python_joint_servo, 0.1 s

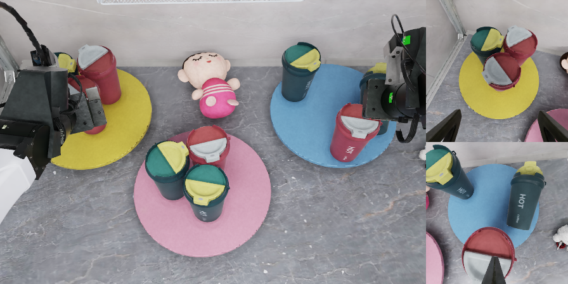R joints 0 103 97 -50 -3 5, 464 -294 221, 55 5 -83, -6 -99 -9, 0. L joints -9 90 77 -32 -18 -17, 445 289 236, 72 19 -67, 27 -96 1, 93. Camera -4 -6 866, 51 3 -86, 1 -100 -2
right.servo_j([0.000, 1.802, 1.700, -0.881, -0.051, 0.092])
right.gripper.move(0.000)
left.servo_j([-0.159, 1.567, 1.347, -0.551, -0.315, -0.297])
left.gripper.move(0.093)

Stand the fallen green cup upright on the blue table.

right.servo_j([-0.093, 1.984, 1.938, -1.044, -0.168, 0.145])
right.gripper.move(0.023)
